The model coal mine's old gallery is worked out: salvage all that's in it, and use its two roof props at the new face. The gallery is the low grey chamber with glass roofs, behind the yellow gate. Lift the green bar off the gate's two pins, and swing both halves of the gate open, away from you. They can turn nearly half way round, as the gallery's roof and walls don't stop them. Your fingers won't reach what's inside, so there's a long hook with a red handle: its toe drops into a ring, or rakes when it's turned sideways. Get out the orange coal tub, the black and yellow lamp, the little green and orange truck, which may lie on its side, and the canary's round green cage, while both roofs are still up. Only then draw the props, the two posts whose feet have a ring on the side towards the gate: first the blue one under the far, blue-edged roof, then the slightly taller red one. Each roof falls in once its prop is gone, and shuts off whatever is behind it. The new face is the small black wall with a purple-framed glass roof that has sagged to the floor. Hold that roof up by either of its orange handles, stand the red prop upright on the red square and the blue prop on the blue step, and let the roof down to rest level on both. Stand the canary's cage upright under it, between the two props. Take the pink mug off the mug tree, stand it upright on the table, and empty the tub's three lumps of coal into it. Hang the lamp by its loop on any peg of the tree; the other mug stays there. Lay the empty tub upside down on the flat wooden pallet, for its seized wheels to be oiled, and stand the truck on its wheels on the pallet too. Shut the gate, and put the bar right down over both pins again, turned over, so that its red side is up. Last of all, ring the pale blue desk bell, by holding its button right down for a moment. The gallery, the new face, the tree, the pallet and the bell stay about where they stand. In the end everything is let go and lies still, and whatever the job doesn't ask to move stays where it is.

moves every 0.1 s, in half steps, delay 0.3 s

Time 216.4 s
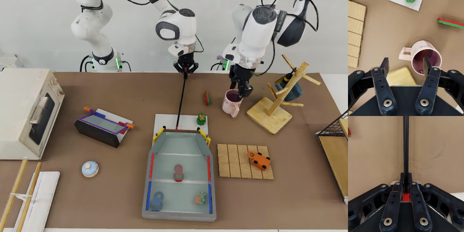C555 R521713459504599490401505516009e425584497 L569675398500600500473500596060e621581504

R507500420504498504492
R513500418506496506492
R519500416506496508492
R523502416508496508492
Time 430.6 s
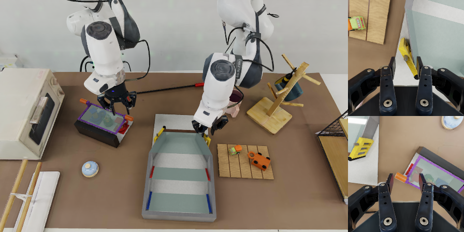C555 R453675372501600492400500490050e409583486 L538695361500600500402500481039e570598473

L504518492
L504518492
L502516492
L500514492
L496508494
L494502494
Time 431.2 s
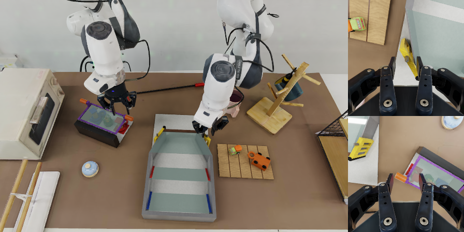C555 R453675372501600492400500490050e409583486 L539696361501600500401501483039e570599473

L494498496
L492498496
L492498496
L492498496
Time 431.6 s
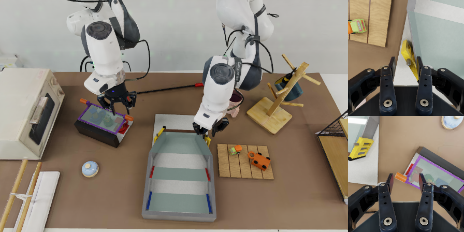C555 R453675372501600492400500490050e409583486 L539697360502600500401502483039e569599472

L492498496
L492498496
L494498496
L496498494
L498498494
L500498494
L500498494
L500498494
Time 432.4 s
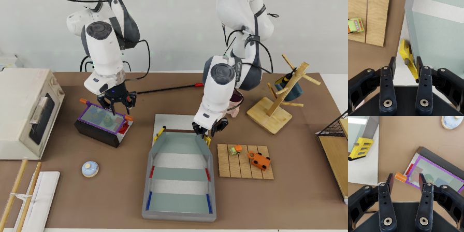C555 R453675372501600492400500490050e409583486 L539697361500600500401500483039e569599472

L500498494
L500498494
L500498494
L500498494
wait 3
